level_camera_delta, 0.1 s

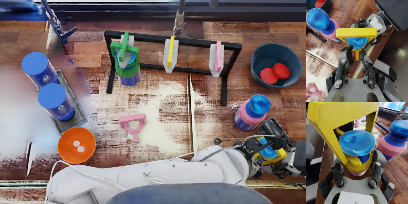R 304 817 187, -92 18 36, 36 0 93, 83. L 272 760 164, 60 73 33, 50 -1 -87, 20. Camera 893, 0 92 38, 100 0 0

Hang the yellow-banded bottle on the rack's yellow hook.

R498500499500500501492 L499503500507500489503
